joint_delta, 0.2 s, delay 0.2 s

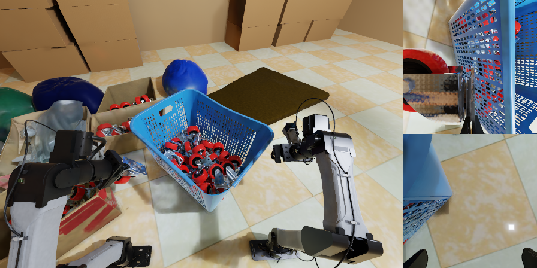R joints -13 78 98 -83 -7 -11, 279 -350 297, 46 2 -89, 1 -100 -2, 92. L joints -5 66 104 -91 14 -50, 206 250 362, 56 -30 -77, 46 -66 59, 3. Camera -90 13 833, 68 -4 -73, -4 -100 1

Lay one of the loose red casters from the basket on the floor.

L523497368551484544497
